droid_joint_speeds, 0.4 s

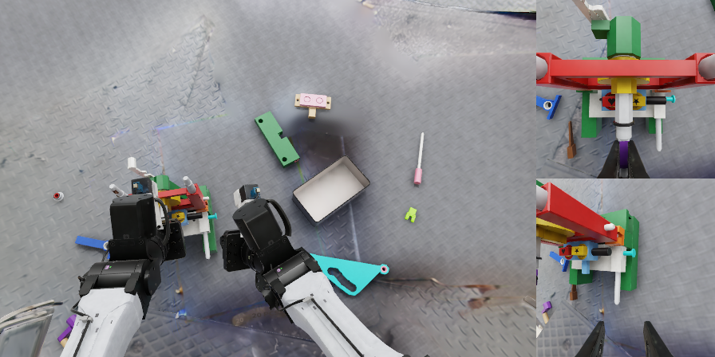R joints 14 86 38 -6 -14 29, 325 -39 154, 48 37 -80, -6 -89 -45, 36. L joints -14 94 55 -21 -3 -6, 379 85 172, 49 -7 -87, -12 -99 1, 9. Camera 165 -64 875, 34 -10 -93, -29 -96 0

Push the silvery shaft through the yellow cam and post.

[0.00, 0.00, 0.00, 0.00, 0.00, 0.00, 0.61, 0.00, 0.06, 0.07, -0.01, 0.00, 0.00, 1.00]
